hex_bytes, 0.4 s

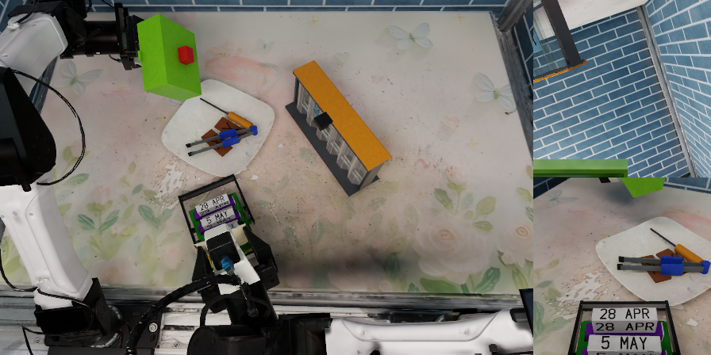R -78 537 117, -38 29 88, 92 0 40, 64. L -201 525 507, 96 20 19, -12 -32 94, 3. Camera 709, -2 93 38, 100 3 0

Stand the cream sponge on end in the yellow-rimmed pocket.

7878048167FF80B7FB5E9800800800800800800FFF
